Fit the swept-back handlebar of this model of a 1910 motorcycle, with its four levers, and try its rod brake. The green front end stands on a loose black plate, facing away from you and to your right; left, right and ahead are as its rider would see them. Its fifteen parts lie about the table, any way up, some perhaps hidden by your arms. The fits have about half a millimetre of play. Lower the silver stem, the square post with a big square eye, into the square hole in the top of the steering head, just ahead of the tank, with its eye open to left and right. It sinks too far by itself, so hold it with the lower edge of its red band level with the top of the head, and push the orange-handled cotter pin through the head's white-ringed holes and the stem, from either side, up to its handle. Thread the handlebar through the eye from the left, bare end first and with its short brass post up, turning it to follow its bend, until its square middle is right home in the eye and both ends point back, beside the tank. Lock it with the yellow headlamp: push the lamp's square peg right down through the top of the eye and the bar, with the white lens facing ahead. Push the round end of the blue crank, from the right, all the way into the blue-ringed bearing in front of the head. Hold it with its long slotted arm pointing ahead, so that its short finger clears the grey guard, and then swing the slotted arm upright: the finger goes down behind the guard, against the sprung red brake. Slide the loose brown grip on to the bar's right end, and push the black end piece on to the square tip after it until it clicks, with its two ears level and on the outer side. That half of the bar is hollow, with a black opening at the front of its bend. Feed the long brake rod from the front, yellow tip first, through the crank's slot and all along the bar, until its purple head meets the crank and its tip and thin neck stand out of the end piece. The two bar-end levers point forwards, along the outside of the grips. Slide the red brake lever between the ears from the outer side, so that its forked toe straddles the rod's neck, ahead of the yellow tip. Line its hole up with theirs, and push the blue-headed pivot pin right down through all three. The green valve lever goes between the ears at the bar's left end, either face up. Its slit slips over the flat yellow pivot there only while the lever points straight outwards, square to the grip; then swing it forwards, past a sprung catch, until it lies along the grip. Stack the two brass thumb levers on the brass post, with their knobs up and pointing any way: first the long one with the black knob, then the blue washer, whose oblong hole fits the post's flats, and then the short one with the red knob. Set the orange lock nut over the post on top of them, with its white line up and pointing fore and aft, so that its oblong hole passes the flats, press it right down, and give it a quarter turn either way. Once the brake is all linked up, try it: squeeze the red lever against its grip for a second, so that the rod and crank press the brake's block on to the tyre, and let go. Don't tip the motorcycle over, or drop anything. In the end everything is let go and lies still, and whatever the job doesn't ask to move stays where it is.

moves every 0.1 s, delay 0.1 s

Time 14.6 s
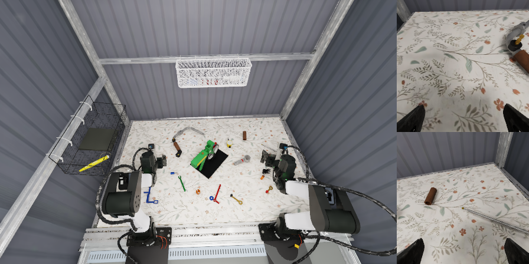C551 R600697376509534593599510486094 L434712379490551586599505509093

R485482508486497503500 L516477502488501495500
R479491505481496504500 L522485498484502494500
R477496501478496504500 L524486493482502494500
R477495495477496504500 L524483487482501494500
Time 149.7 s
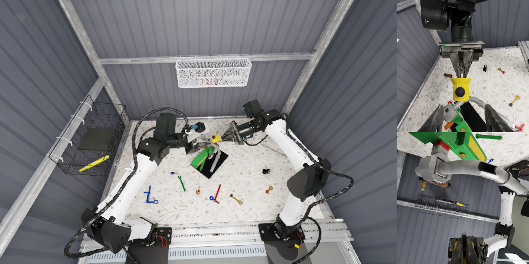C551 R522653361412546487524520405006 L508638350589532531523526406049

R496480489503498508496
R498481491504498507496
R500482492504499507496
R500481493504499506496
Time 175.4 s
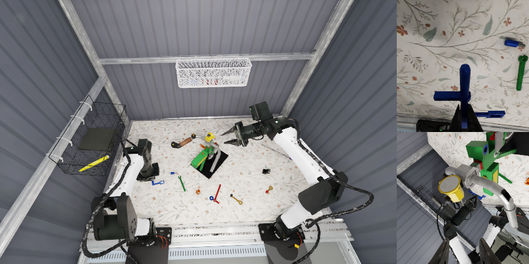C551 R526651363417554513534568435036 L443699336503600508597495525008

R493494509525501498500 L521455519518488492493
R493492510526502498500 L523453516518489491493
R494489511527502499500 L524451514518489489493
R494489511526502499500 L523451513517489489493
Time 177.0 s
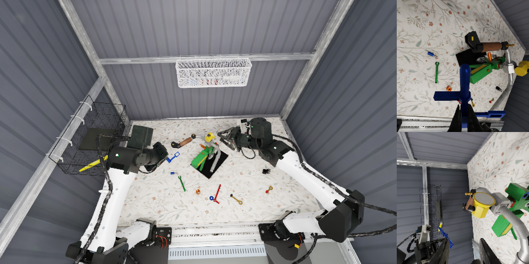C551 R522648365420534550537593495036 L467651340530579553573445541008

R495477508529500502500 L530445519518498481493
R495476507530499502500 L534449529517499482493
R496475507529499502500 L535454536516500483493
R497476506529499502500 L536458541516500484493
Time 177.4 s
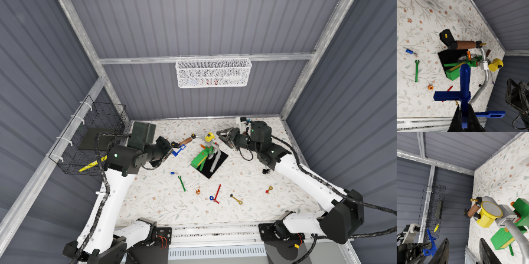C551 R521647367420525554538591514036 L475643345538572558565435538008

R497475505529500502500 L537461542516501484493
R498477504529500502500 L537459540517501484493
R499477503529501502500 L539459540517501484493
R500477502530501502500 L540460540516502484493
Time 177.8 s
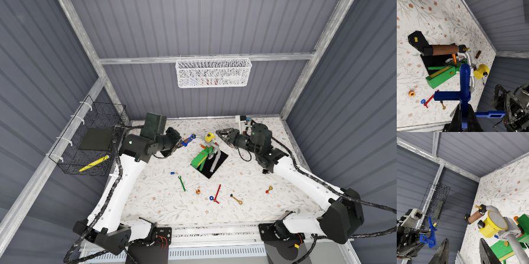C551 R520646368419515556538587532036 L484643355543568559560429538008

R500477501528501502500 L539460537516502485493
R501476500530502502500 L540461536515502485493
R502476499531502502500 L541462534515502485493
R503478499527503502500 L534461527515502486493
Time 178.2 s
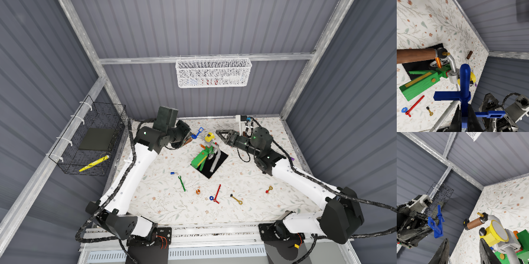C551 R520644367418504558539578550036 L494643365548565559556425536008

R504479498527503502500 L532462524515502486493
R504479497527503502500 L530462521515502486493
R504483497524503502500 L528460519515502487493
R505484496523504502500 L526462517514502488493
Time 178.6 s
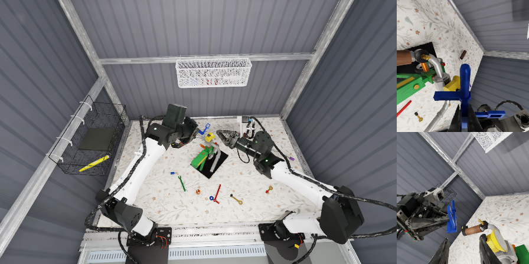C551 R521642366419494558540566563036 L501645371551562559553423535008

R505485496522504502500 L523463515513502489493
R506487496520504502500 L521463513513502489493
R506488496519505502500 L517462510513502490493
R507490497519505502500 L514461508513502490493
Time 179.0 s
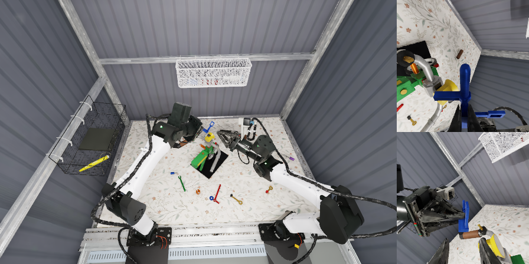C551 R522641365419486557541556572036 L505646374553561559551422535008

R503491499516505502500 L511460506513501490493
R499490502512504503500 L510460505513501491493
R496490504510503503500 L510461505513502491493
R494490503508502503500 L510461505513502491493
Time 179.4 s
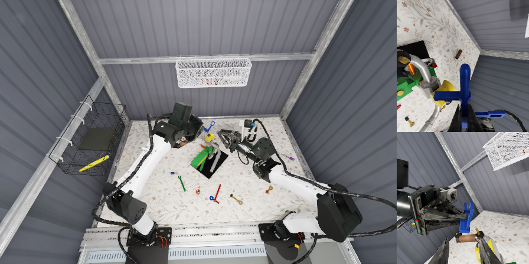C551 R522642365420482557543549575036 L506645374554560560550421534008

R496488501508502503500 L508464505512501492493
R498484500507502504500 L506471503510501494493
R500482499508502505500 L504478502508501495493
R500482499507502505500 L501484500506500497493
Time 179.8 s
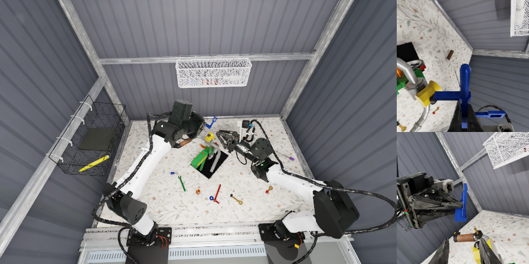C551 R520643366420483557544548576036 L508639375557553563547416528008

R500483499507502504500 L499489499504500498493
R500484500506502504500 L499494499
R500486500505502504500
R501488500504501503500 L499504500
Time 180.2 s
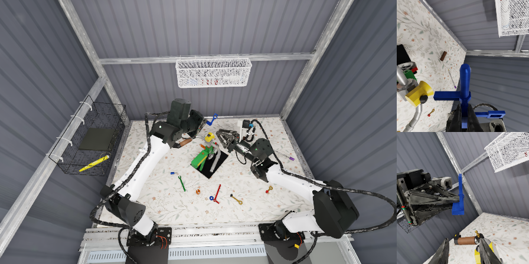C551 R520641366421479557544547577036 L508635375559548565544414524008

R501492500503501502500 L499505500
R501495500 L500505500
L500505500
L500505500
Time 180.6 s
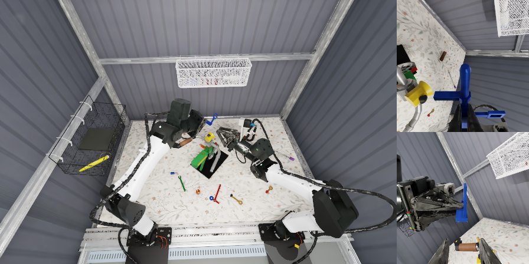C551 R521639366422475558543545578036 L508635375559548565544414524008

R499502500 L499505500
R499502500 L499505500
L500505500
L500505500
L500504500
L500504500
L500503500
L499503500
L499503500
L499503500
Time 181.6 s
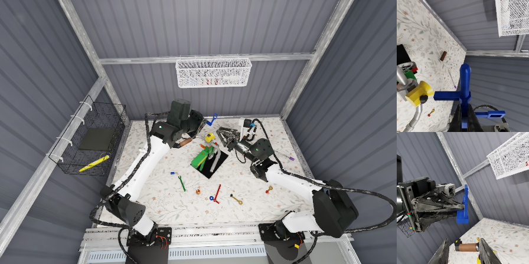C551 R520639366422476557543545578036 L508635375558549565545414524008

hold
hold
hold
hold
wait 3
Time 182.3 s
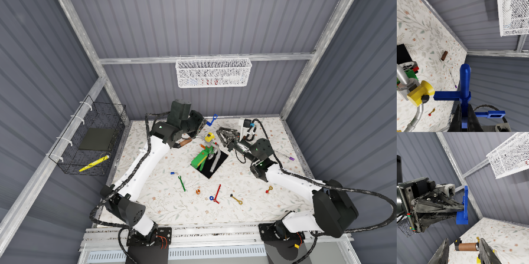C551 R520639366422476558543545578036 L508636375558549565545414525008

R495499503
R490497506
R486497508500499501500
R486497508
R490499506
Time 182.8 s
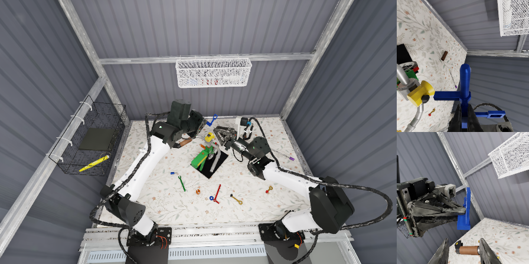C551 R516639368421476557542546578036 L508636375558549565545414525008

R493496505
R495495505
R495494505
R495496505
